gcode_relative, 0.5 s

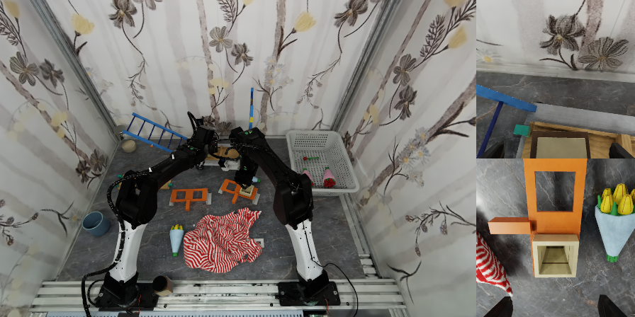R 385 -105 132, 1 0 -100, 94 -34 1, 62. L 585 87 146, 83 7 -56, 9 -100 0, 81. Camera -123 -67 891, 63 0 -77, -1 -100 0

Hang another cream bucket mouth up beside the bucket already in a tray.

T1 G91 G1 X5.7 Y5.2 Z2.8 A1.8 B-1.6 C-1.0 S62.8
T2 G91 G1 X0.2 Y2.0 Z-0.4 A0.1 B0.0 C0.4 S41.1
